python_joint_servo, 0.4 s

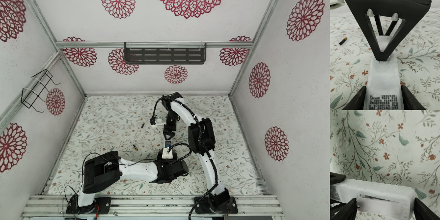R joints 26 136 124 -92 -19 -60, 346 -77 91, -30 19 -94, 95 -7 -32, 81. L joints -74 117 69 -12 -59 -54, 251 -74 77, 90 -3 -44, -5 -100 -3, 49. Camera -127 -62 887, 64 0 -77, 0 -100 0
right.servo_j([0.450, 2.366, 2.171, -1.611, -0.326, -1.045])
right.gripper.move(0.081)
left.servo_j([-1.300, 2.047, 1.211, -0.208, -1.033, -0.944])
left.gripper.move(0.049)

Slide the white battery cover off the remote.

right.servo_j([0.455, 2.406, 2.184, -1.674, -0.278, -1.054])
right.gripper.move(0.076)
left.servo_j([-1.300, 2.059, 1.200, -0.184, -0.972, -0.938])
left.gripper.move(0.006)
